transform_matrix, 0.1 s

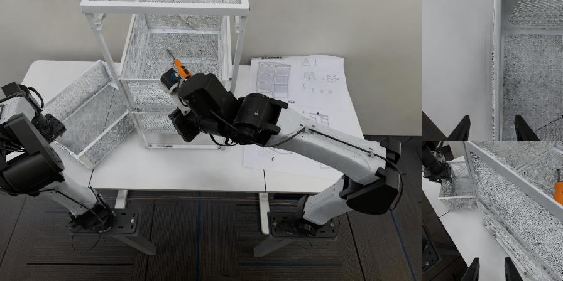R 197 71 322, 52 61 -59, 77 -64 1, 29. L 246 516 82, 13 21 -97, 84 -55 0, 51. Camera -166 -11 828, 50 -1 -87, 2 -100 2
right matrix: 0.371 0.768 0.522 0.197 0.464 -0.640 0.612 0.071 0.805 0.015 -0.594 0.322; gripper: 0.029
left matrix: 0.530 0.838 0.133 0.246 0.811 -0.546 0.208 0.516 0.247 -0.002 -0.969 0.082; gripper: 0.051

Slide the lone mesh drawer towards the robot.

right matrix: 0.371 0.768 0.522 0.197 0.464 -0.641 0.612 0.071 0.804 0.015 -0.594 0.321; gripper: 0.030
left matrix: 0.530 0.837 0.134 0.246 0.811 -0.547 0.209 0.516 0.248 -0.002 -0.969 0.082; gripper: 0.047
